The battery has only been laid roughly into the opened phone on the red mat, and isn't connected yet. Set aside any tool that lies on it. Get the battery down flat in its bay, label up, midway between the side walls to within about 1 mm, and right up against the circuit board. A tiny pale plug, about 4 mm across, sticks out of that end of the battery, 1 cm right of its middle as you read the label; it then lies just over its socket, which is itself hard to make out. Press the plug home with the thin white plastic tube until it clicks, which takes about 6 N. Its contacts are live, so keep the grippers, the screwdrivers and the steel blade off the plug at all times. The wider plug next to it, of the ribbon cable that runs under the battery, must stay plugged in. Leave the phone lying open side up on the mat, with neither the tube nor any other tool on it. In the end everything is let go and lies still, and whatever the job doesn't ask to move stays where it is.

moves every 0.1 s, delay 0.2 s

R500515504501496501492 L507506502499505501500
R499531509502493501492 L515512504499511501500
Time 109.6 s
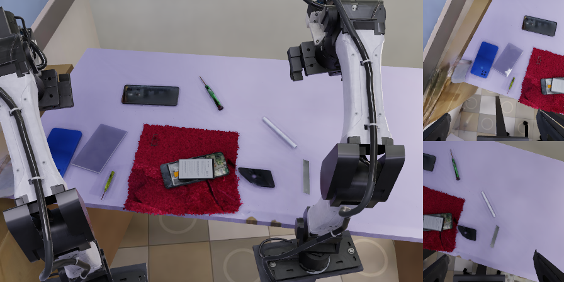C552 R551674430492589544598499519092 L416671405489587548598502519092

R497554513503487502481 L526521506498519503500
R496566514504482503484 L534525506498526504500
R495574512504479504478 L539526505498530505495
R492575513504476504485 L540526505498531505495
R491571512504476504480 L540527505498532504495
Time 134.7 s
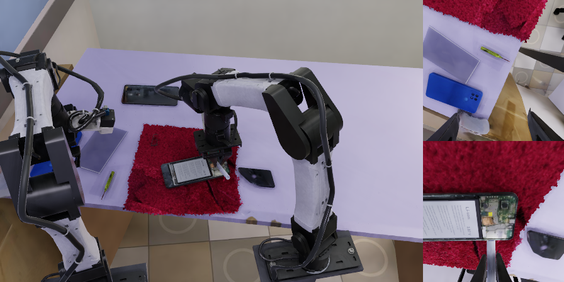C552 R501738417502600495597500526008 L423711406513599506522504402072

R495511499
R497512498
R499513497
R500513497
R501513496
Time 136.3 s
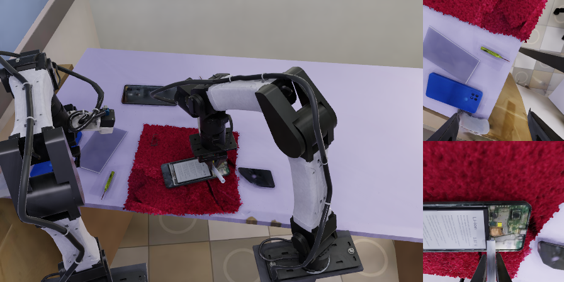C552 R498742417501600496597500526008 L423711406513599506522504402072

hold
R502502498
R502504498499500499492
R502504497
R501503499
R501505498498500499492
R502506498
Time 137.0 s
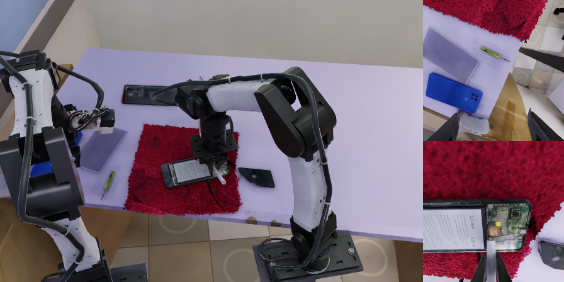C552 R499743417502600495597499526008 L423711406513599506522504402072

R502506498
R502506498
R502506498
R502506498
R502505498
R502505499
R502505499
R502504499
R502504498
R502504499
R502504499
R502504499
R502504499
R502504499
R502504499
R502504499
R502504499
R502502499
R501499500500500499492
R501497501501500500492
R500495502
R499489502503500502492
R497484504505500504492
R497485504505500504492
R498485503504500503492
R497485504504500503492
R497486504504500503492
R497485504504500503492
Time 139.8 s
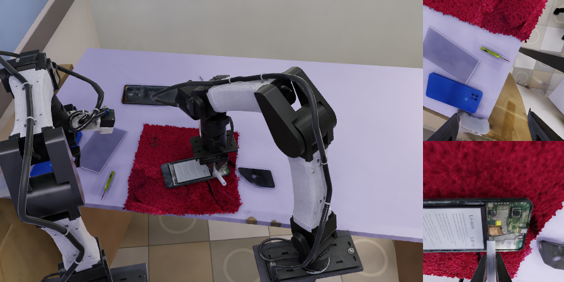C552 R499743416502600495597500526008 L423711406513599506522504402072

R497485504504500503492
R497487505504500503492
R497490504503500502492
R498495503
R499497503
R499497502
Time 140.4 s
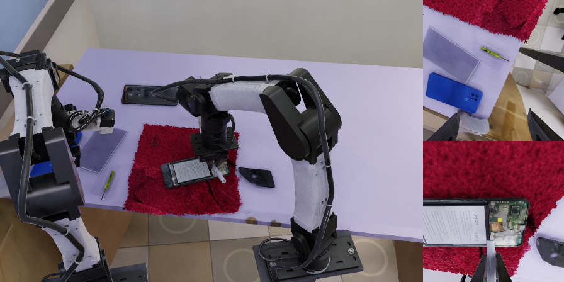C552 R498740417499600497597502526008 L423711406513599506522504402072

R498497502
R498497502
R499498502
R498498503
R498498503
R499498502
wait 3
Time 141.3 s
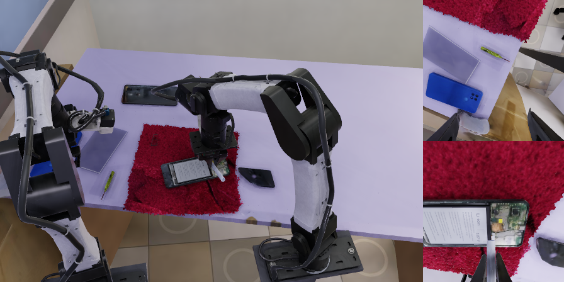C552 R498740418499600498597502526008 L423711406513599506522504402072

R504489503501500500492
R509477505502499500492
R524481524510494505492
R537492543518489509492
R554506548520484508492
R561517539518480503492
R560520535517477503492
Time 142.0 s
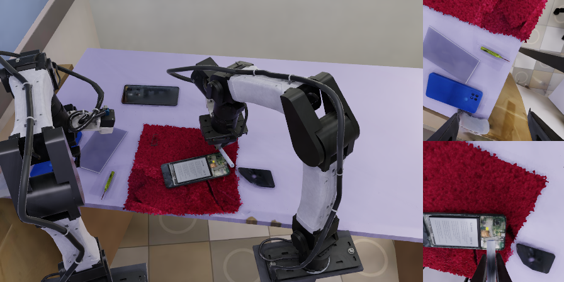C552 R504732428489598514596507528008 L423711406513599506522504402072

R556519534517475504492
R552519533517474505492
R548519532517473506492
R532527523511475505492
R517539512505479504492
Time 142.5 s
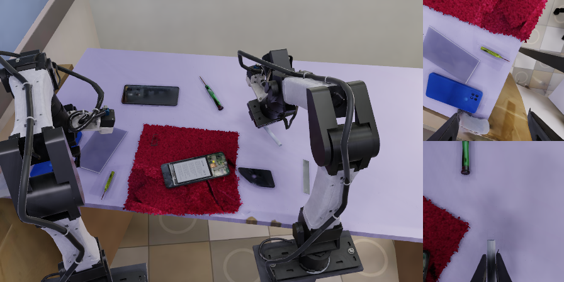C552 R530733452478587543589500545008 L423711406513599506522504402072

R500543504500484504492
R493543499498488504492
R494538493496493503492
R496533489495495503492
R498527487494497502492
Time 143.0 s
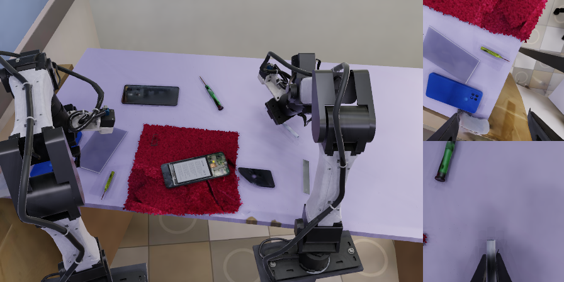C552 R537741462468581549580496559008 L423711406513599506522504402072

R498525487494497502492
R498523487495497502492
R498522488495498502492
R498521487495498503492
R499522487495498503492
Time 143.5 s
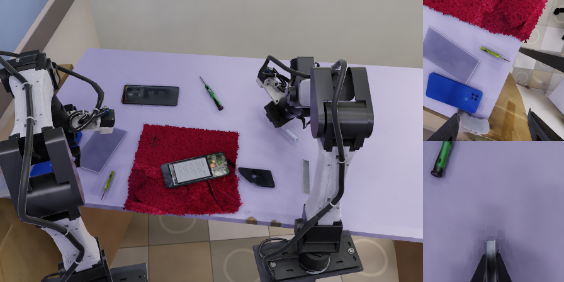C552 R536744462467581548579496561008 L423711406513599506522504402072

R498522487495498502492
R499522486494498502492
R499517488495498502492
R500508494498499502492
R500503498
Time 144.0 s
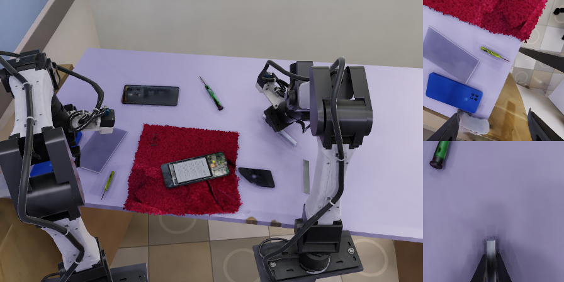C552 R536748460466582545579499561008 L423711406513599506522504402072

hold
hold
hold
R500501499499500500522
R500501499499500500522
R500501499500500499516
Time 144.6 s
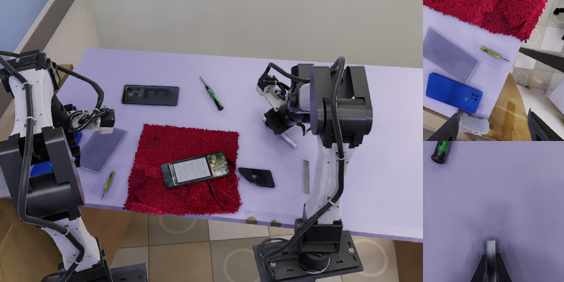C552 R536749459464582544578501562011 L423711406513599506522504402072

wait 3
R502493502502500499500
R502486504504500499500
R502468508509501499500
R502450512514501499500
R501434515519501499500
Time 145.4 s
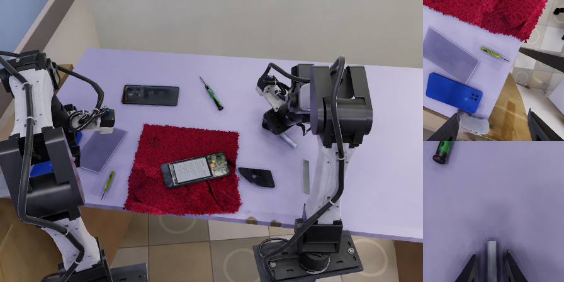C552 R536749459464582544578501563030 L423711406513599506522504402072

R500429514520500500500
R500450509514500500500
R500470505508500500500
R500483503504500500500
R500485503504500500500
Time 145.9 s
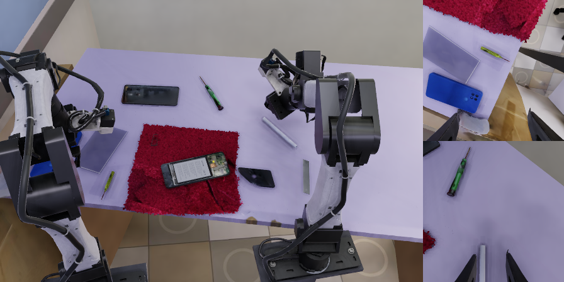C552 R536731463464573558578489561030 L423711406513599506522504402072

R500485503504500500500
R500485503504500500500
R500486503504500500500
R500489503
R500493502
R500496502
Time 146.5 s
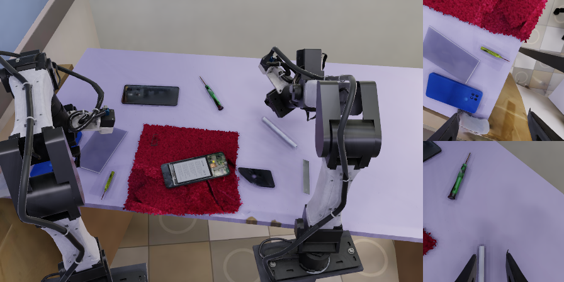C552 R536729463464571560578488561030 L423711406513599506522504402072

R500497502
R500497502
R500497502
R500497502
R500497502
R500497502
R500498502
R500498502
R500498502
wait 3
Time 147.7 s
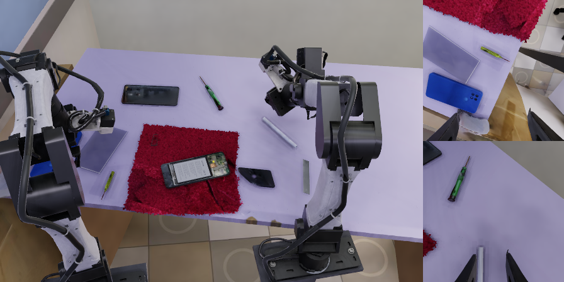C552 R536728464464571561578487561030 L423711406513599506522504402072

hold
hold
hold
hold
hold
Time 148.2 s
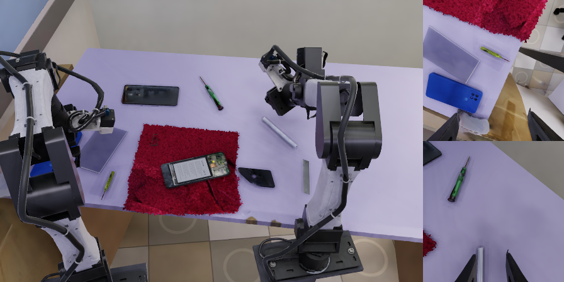C552 R536727464464571561578487561030 L423711406513599506522504402072

hold
hold
hold
hold
hold
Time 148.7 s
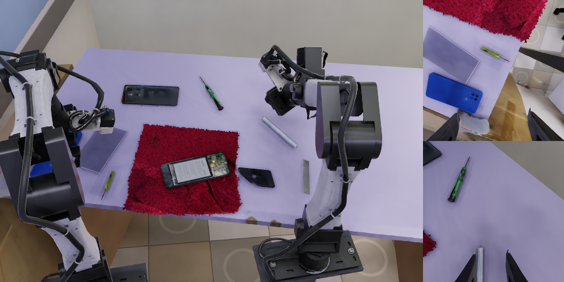C552 R536727464464571561578487561030 L423711406513599506522504402072

hold
hold
hold
hold
hold
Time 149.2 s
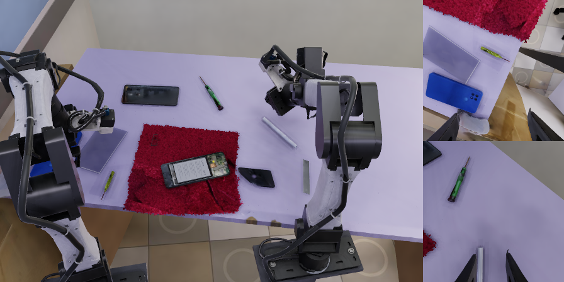C552 R536727464464571561578487561030 L423711406513599506522504402072

done
